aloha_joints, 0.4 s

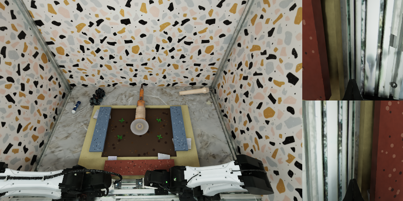R joints 85 63 29 -35 9 -9, 46 -84 55, 19 34 -92, 98 2 21, 0. L joints -85 48 24 -51 -10 9, 42 155 47, 19 -23 -95, -98 2 -20, 0. Camera -125 -61 897, 64 -2 -77, -2 -100 1
[-1.484, 0.842, 0.411, -0.884, -0.172, 0.156, 0.00, 1.481, 1.099, 0.509, -0.610, 0.161, -0.165, 0.00]

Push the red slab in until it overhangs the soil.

[-1.470, 0.845, 0.391, -0.775, -0.195, 0.183, 0.00, 1.469, 1.107, 0.495, -0.630, 0.190, -0.162, 0.00]
